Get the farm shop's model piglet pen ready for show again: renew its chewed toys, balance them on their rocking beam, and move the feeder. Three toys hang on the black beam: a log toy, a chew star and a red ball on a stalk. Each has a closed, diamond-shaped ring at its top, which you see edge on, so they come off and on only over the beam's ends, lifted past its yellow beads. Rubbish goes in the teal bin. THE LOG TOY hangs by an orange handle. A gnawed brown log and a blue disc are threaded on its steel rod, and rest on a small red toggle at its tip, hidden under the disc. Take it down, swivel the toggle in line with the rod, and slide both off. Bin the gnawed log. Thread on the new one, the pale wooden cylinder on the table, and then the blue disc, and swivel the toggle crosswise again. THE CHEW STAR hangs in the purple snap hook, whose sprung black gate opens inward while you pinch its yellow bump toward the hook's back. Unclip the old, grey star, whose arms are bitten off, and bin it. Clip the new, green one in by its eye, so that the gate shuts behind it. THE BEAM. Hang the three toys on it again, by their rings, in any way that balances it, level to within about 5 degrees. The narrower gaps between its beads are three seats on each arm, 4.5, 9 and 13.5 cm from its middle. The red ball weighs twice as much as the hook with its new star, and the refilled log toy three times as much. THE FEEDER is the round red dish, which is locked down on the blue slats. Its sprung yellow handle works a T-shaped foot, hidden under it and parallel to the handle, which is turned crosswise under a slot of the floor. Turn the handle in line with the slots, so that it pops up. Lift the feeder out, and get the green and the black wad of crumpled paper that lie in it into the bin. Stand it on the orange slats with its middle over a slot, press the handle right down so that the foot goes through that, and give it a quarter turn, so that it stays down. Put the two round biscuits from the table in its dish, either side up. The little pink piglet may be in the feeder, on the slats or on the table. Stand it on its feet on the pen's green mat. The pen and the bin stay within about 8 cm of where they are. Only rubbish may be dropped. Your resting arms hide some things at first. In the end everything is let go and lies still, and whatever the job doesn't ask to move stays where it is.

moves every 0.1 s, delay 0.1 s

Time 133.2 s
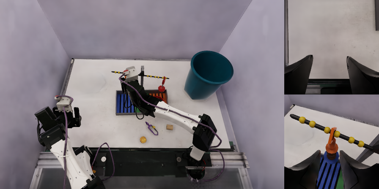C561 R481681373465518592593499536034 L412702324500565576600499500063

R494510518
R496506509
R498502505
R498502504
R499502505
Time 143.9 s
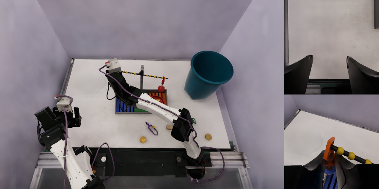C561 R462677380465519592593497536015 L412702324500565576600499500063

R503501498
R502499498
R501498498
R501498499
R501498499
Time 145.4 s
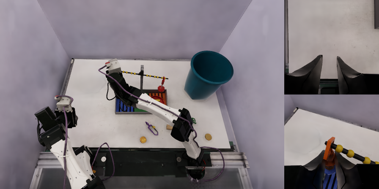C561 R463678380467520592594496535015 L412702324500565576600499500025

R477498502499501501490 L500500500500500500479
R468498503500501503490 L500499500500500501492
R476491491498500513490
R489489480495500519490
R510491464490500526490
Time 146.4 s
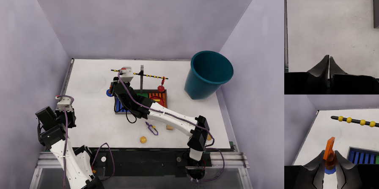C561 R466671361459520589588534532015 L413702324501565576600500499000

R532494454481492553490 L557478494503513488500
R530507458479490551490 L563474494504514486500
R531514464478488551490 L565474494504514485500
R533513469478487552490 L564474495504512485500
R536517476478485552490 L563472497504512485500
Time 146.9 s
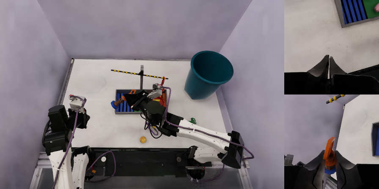C561 R486670339445509583546587521015 L437694322529560575595488472000

R538519481478484552490 L562468501506512485500
R537526487479482549490 L562464504508511484500
R536530490481480546490 L564462506508512483500
R531534497483482539490 L566463506507513483500
R528536501486483533490 L567462506507514483500
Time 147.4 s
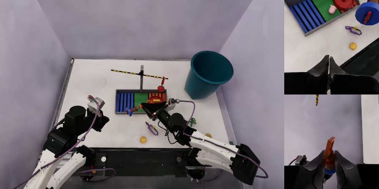C561 R503684336437500578498600499015 L462688317556553564581477447000

R518531502489487523490 L562464508508512484500
R512529503491491515490 L558466509508510485500
R504509497497493510490 L547476516507505488500
R500496496501494508490 L541484521506501490500
R498493496502495505490 L530491522504499493500
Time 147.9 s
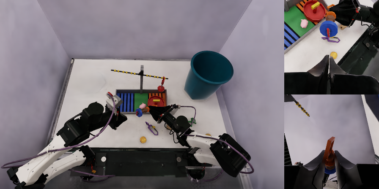C561 R513701339432499574475594478015 L485683316574545550566470431000

R499498498501497503490 L522494518504498495500
R499504499 L513495513503498496500
R499506500 L508494509503498496500
R499507500 L504494506502498496500
R500506500 L503495505502498497500
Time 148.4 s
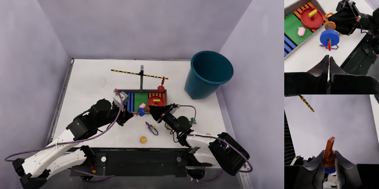C561 R512698338430494571470593479015 L492683321575542551564469430000

R500503499 L502496505502498498500
L502497505502498498500
L502497504
L502499503
hold
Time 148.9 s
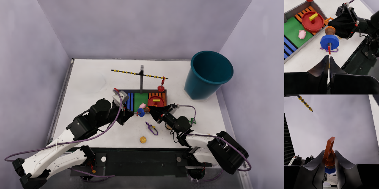C561 R512699338430494571471593479015 L493681322575539553565469430000

L500503500
L500504499
L500503499
L500502499
hold
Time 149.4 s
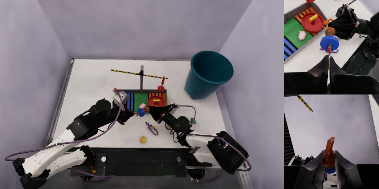C561 R512699338430494571471593479015 L493682322575539553565469430000

hold
L503502504500500499500
L507503507500500498500
L510506509
L511507509499500499500
L508503506
L505498504
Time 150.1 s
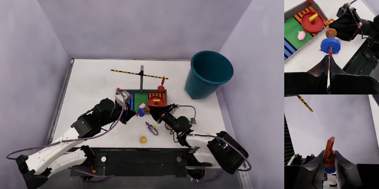C561 R512699338430494571471593479015 L496685324575540553565468431000

L502495502
L501495501
L500496501
L500496501
L500497500
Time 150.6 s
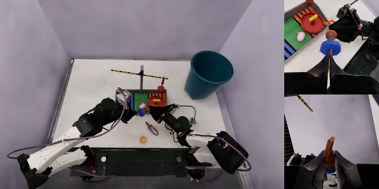C561 R512699338430494571471593479015 L496685325575540553565468431000

L501497499
L501498499
L500498499
hold
L502499501501501499500
L504499503
L505501505
L507504505
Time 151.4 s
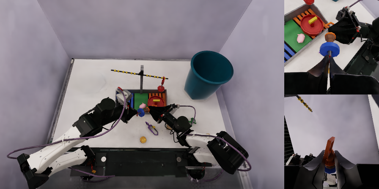C561 R512699338430494571471593479015 L497684325576538553565468431000

L506509504
L506512503
L504514500
R500498500 L504515499
R500497500 L503513500
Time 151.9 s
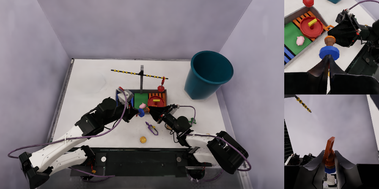C561 R512700338429496571472593478015 L499685326576536553564468430000

R500496500 L502511499
R500495500 L501508498499501503500
R500496500 L501508498499501503500
R500496500 L501508498499501503500
R500496501 L501508498499501503500
R500496501 L501508498
R500496500 L500507499
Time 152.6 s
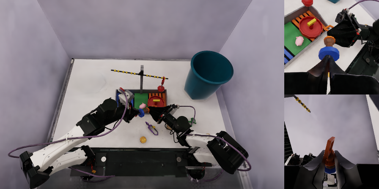C561 R512700337429496570472593477015 L499686326577536553564468430000

R501496501 L499506499
R500496501 L498505500
R501496501 L498504500
R500496501 L498504500
R500497501 L498502500
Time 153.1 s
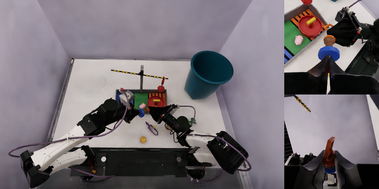C561 R512700337429495570472593478015 L500687326577537552564468430000

R500497501 L498502500
R500498501 L498502500
R500498501 L498502500
R500498501 L498502500
R500498501 L498502500
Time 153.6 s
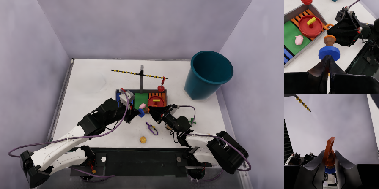C561 R512700337429495570472593478015 L500687326577537552564468430000

R500498501 L499502500
R500498501 L499502500
R500498501 L499502500
R500498501 L499502500
R500498501 L499502500
R500498501
R500498501 L499501499499500500540
R500498500 L499501499499500500540
R500498501 L500501499499500500540
R500501500 L503495500501501498527
R499505499 L505491501502501496523
R499506499 L504490502502500496513
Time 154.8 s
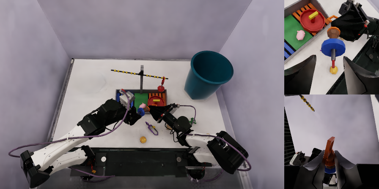C561 R513698338430492571470593480015 L498691325574542552566469431057

R499506499 L505490502502500496500
R499506499 L504490502502500496500
R499506499 L504491502502500496500
R499505499 L507494504502500497500
R499505499 L510497505502500497500
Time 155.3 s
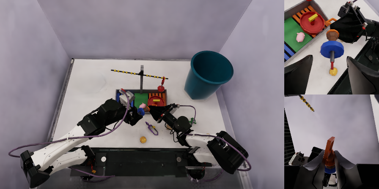C561 R513698338430493571470593480015 L499689326575540553565469431064

R499503499 L511504506
R500502499 L511509505499500500500
L508509503
L504506501
L502503499
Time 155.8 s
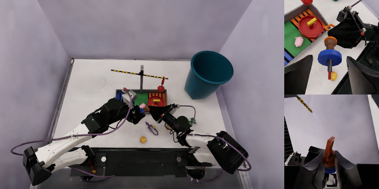C561 R512699338430495571471593479015 L502690328576538553564469430064

L501501498
L500502498
L500502498
L500502499
L499502499
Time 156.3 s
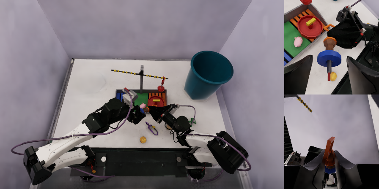C561 R512699338430495571471593479015 L503690328576538552564469430064

L499502500
L499502500
hold
hold
hold
L499500500501500500460
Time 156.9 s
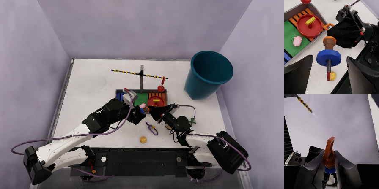C561 R512699338430495571471593479015 L503691328576538552564468430064

L499500500501500500460
L499500501501500500460
L499499500501500500460
L499499500500500500460
L499499500500500500460
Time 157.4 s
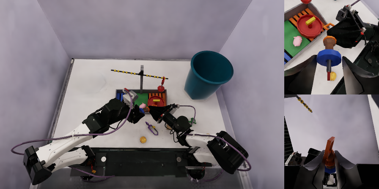C561 R512699338430495571471593479015 L503691328576538552564468430046

L499497501
L499495502
L499495503
L500495502
L500495501
L500496501
L497495499
L494494496
L491493494500500501490
L488493492
L485493491
L483493490
L481494488499500502490
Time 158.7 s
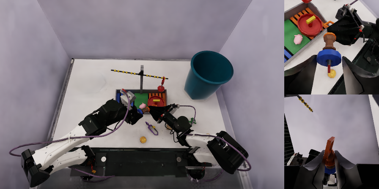C561 R513699338430494571471593479015 L500689326576538552564468430046

L479495487498501502490
L474496484498501504490
L470496481498501505490
L466511482496502515490
L464526486494503523490
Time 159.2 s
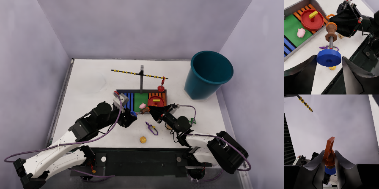C561 R513699338430494571471593479015 L493687321576539553565468431046

L464546493489505535490
L464562496486506543490
L465571498483509547490
L464573498481511548490
R506506502497503497490 L461572499480513547490
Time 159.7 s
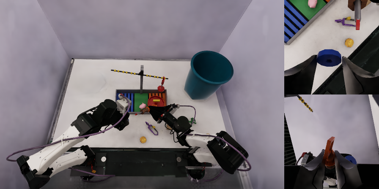C561 R513699338430494571471593479015 L481704319555573541571486431046

R512512504494505494490 L460564500480515544490
R530508506492512492490 L464561502479516540490
R546502508492517491490 L466561503477517538490
R560494512492523490490 L473556504481514529490
R567495515491525489490 L480550504485511521490
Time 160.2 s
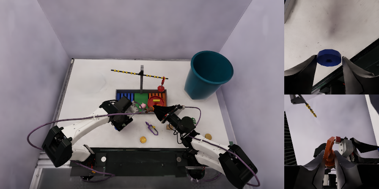C561 R521695338436496577470593480015 L470733320513598511562500422046

R568500519489526488490 L487538502492507511490
R568496522489526488490 L492532501496504506490
R567488523490526490490 L491526496497502504490
R566484522491524491490 L490521494496501504490
R565481522492524491490 L491514494496501504490
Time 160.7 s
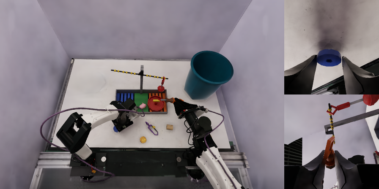C561 R551687346469502595469594488015 L467746321502600503557501418046

R565479523494523492490 L492509495496501504490
R565478525494523492490 L492506495496501504490
R566480527494523492490 L491505494496501504490
R567480529493524492490 L490504493496501504490
R567477529494524492490 L490504493495501505490
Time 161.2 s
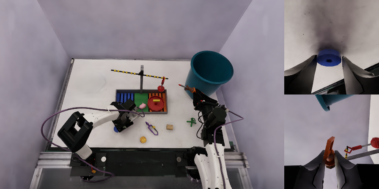C561 R576680354501510599471595491015 L467748322502600503557501418046

R567476530494524492490 L490504493496501505490
R570476531495526492490 L491503493496500504490
R571478532494526492490 L494500495497500502490
R571480533493527492490 L496498496
R565479530490523487490 L497498497
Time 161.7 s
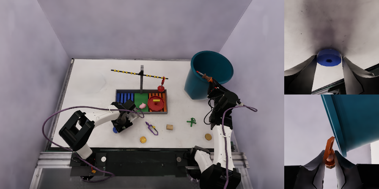C561 R604677369532522592472595488015 L465749321499600500557501418046

R558477528487519483490 L499499498
R542471519480508470490
R529465512473500459490 L502499500
R515459507469493451490 L502499500
R506456506466490448490 L502499500
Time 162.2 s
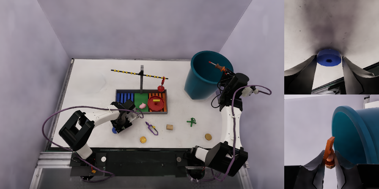C561 R621667380550525583494596474015 L465749320498600499557500417046

R498462508464490447490
R492469511462490447490
R485476513461490447490
R484478514461490447490
R482481514464492450490
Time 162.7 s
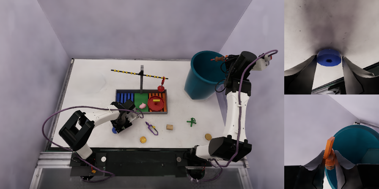C561 R618649388551522583552569450015 L465749320498600499557500417046

R481484513468492453490
R485490508476495464490
R491493505483497474490
R500495499489500484490
R504494496493502490490
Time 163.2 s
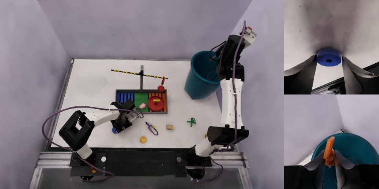C561 R608643395550523584580526445015 L465749320498600499557500417046

R504495494496502494490
R503495494497502495490
R502496496498502496490
R502495496498502496490
R501495497499501497490
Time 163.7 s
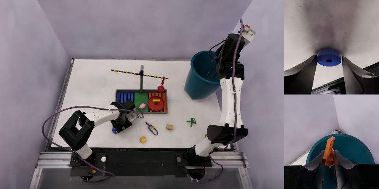C561 R609643395552523582580520444015 L465749320498600499557500417046

R501496498
hold
hold
hold
hold
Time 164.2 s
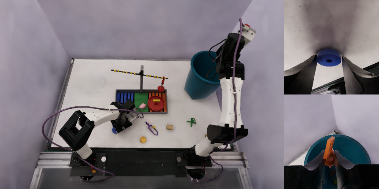C561 R610642394553523582580517443015 L465749320498600499557500417046

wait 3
L500500500500500500514
L500500500500500500513
L500500500500500500512
hold
hold
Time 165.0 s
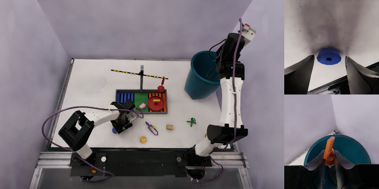C561 R610642394553523582580517443015 L465749320499600499557500417058

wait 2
L498494498499500501500
L497487496498500502500
L503475497499501500500
L511464500500502497500
L535462504503506490500
L555466504505510485500
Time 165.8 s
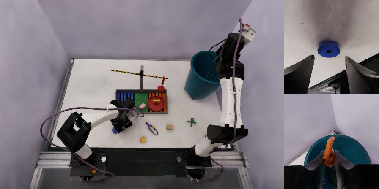C561 R610642394553523582580517443015 L466743320500600500556500417058

L570473502505514481500
L576478501504516480500
L579483504505516478500
L584487508505517477500
L586493508506519477500
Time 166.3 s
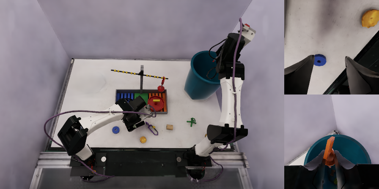C561 R610642394553523582581517443015 L490731320523597505540495408058

L588495509506520477500
L590496509507522476500
L592496509508522474500
L593498509508523474500
L593500508508523474500
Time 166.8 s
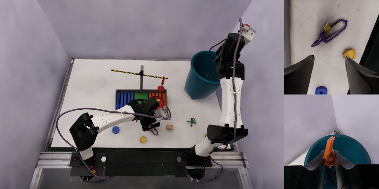C561 R610642394553523582581517443015 L517729321546589501517493402058

L588503508507522475500
L582506507507521477500
L562506506506516482500
L548505505505512486500
L532501504504508490500
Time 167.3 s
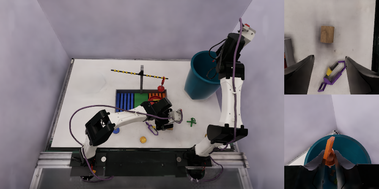C561 R610642394553523582581517443015 L541733322563577494495496400058

L524499504503506492500
L520499504503504493500
L517500503503504494500
L516502503502503495500
L515502503502503496500
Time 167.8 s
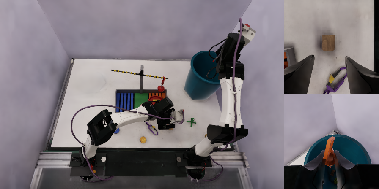C561 R610642394553523582581517443015 L545732322566575493492497400058

L513503502502503496500
L510501501501502497500
L505499500
L502498500
hold
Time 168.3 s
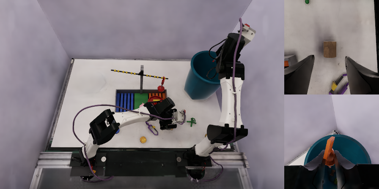C561 R610642394553523582581517443015 L549733323569572492489499401058

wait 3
L501504501
L503508501501500500500
L505516501
L507524501
L506530500
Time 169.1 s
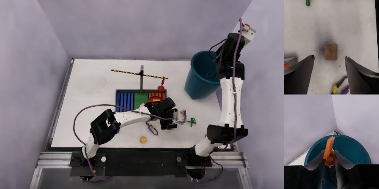C561 R610642394553523582581517443015 L550734323570571492488500401058

L505535499
L501533498
L497530497499499503500
L495522498499499503500
L494515499499498503500
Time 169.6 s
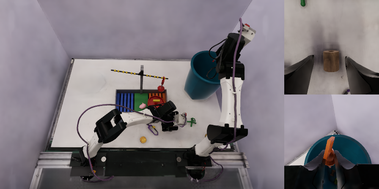C561 R609642394553523582581517443015 L553742323570571491487500401058

L494511499
L493510499
L493510498
L493510498499498503500
L493510498499498503500
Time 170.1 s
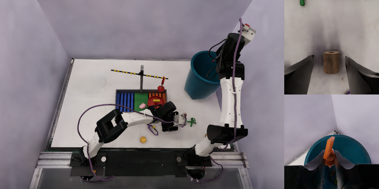C561 R609642394553523582581517443015 L553744323570571491487500401058

L494507499
L496504500
L499501501
hold
hold
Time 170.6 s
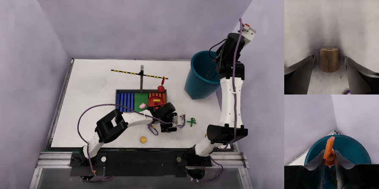C561 R609642394553523582581517443015 L551746323568573491488499401058

hold
L501499501500500499460
L501498501500500499460
L500499500500501499460
L500499500500501500469
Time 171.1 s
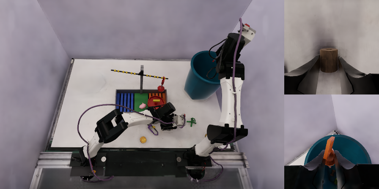C561 R609642394553523582581517443015 L552746323568573492489499401032

L500499500500501500469
L500499500500501500469
R492500499504498504490
R485499497508495508490
R467502487514489517490 L498494499500500501490
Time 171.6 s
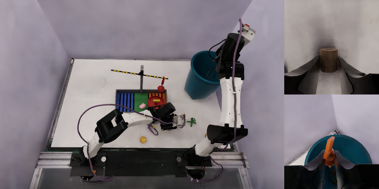C561 R609644395552523582580518443015 L552746323568573492489499401032

R452496475520485524490 L496489498499500502490
R438492463525481530490 L486475496497496503490
R432487459528479534490 L478461495495493505490
R430493460527478537490 L460447492492487507490
R431501463523477538490 L446435491490482507490
